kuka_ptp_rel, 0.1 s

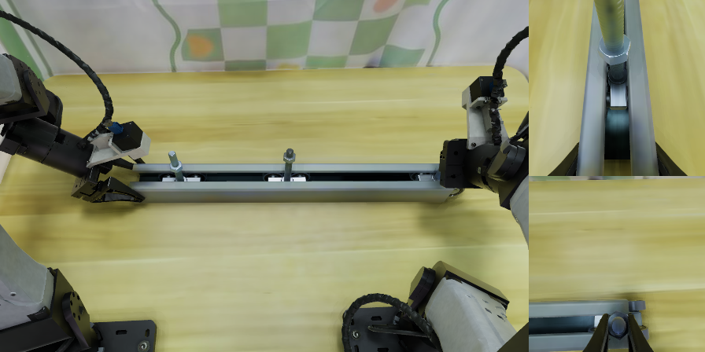R joints -33 50 24 -24 -19 -23, 238 -321 91, 69 -7 -72, -7 -100 3, 18. L joints 15 105 53 -54 43 113, 252 177 26, -3 -71 -70, -100 4 0, 55. Camera -87 -3 554, 54 -4 -84, -5 -100 2

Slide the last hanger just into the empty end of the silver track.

R: PTP_REL {A1 1.12, A2 -0.72, A3 -0.37, A4 -0.01, A5 0.80, A6 0.96}
R: GRIP(15.2)
L: GRIP(13.4)
